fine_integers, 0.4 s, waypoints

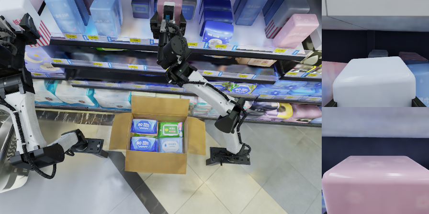R 404 -21 538, 96 -2 27, -2 -100 2, 75. L 325 487 549, 97 12 22, 12 -99 3, 71. Camera -149 -21 966, 39 1 -92, 7 -100 2
40388,-2058,53784,18821,-4,24810,7478,32499,48700,54938,-19095,-1540,-23988,7083

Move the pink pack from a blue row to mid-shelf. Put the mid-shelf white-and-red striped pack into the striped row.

41110,31,50126,19885,272,24122,6368,35892,49620,56687,-18502,-390,-25201,5980
